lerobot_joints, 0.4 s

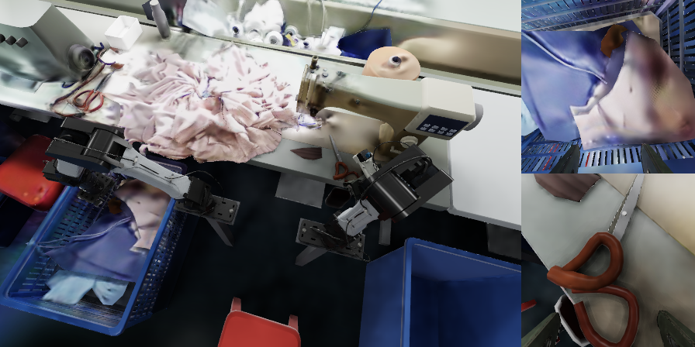R joints -40 91 36 -37 -39 -89, 226 -262 16, 39 50 -77, 75 -66 -5, 88. L joints 96 127 72 -25 0 14, -43 620 -70, -2 18 -98, 99 -14 -4, 54. Camera -206 -34 833, 40 11 -91, 26 -97 0
{"right_j1.pos": -40.4, "right_j2.pos": 90.9, "right_j3.pos": 35.9, "right_j4.pos": -37.4, "right_j5.pos": -39.4, "right_j6.pos": -89.0, "right_grip.pos": 95, "left_j1.pos": 96.1, "left_j2.pos": 126.6, "left_j3.pos": 72.1, "left_j4.pos": -24.9, "left_j5.pos": 0.0, "left_j6.pos": 14.5, "left_grip.pos": 59}

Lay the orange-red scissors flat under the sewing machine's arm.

{"right_j1.pos": -40.0, "right_j2.pos": 90.9, "right_j3.pos": 35.8, "right_j4.pos": -37.6, "right_j5.pos": -39.6, "right_j6.pos": -88.7, "right_grip.pos": 96, "left_j1.pos": 96.2, "left_j2.pos": 126.7, "left_j3.pos": 72.3, "left_j4.pos": -25.1, "left_j5.pos": 0.4, "left_j6.pos": 14.5, "left_grip.pos": 60}
